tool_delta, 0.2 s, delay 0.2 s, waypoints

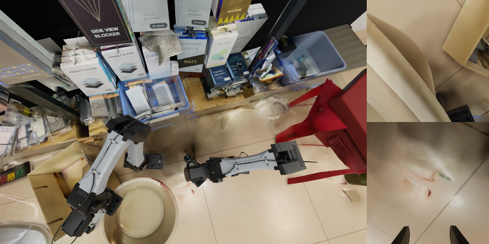R 60 866 -35, -25 95 -22, 73 33 60, 46. L -293 741 -123, 0 98 -19, -88 9 47, 5. Camera 1031, 0 96 29, 100 0 0

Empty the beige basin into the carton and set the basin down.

R500500500500500499501 L478463571514491500495
